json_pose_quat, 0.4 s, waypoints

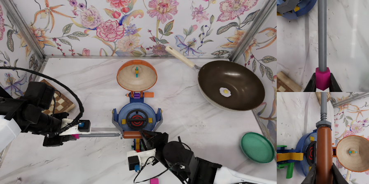R 221 -18 127, 70 61 -38, 47 1 88, 25. L 219 228 135, 11 -33 -94, -99 -3 -11, 22. Camera 8 8 696, 58 -1 -81, 0 -100 1
{"right": {"position": [0.221, -0.018, 0.127], "rotation": [0.150, 0.456, 0.693, 0.538], "gripper": 0.025}, "left": {"position": [0.219, 0.228, 0.135], "rotation": [0.081, 0.698, -0.693, 0.159], "gripper": 0.022}}

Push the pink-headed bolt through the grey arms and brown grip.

{"right": {"rotation": [0.150, 0.456, 0.694, 0.537], "gripper": 0.000}, "left": {"position": [0.220, 0.222, 0.135], "rotation": [0.082, 0.698, -0.694, 0.159], "gripper": 0.000}}
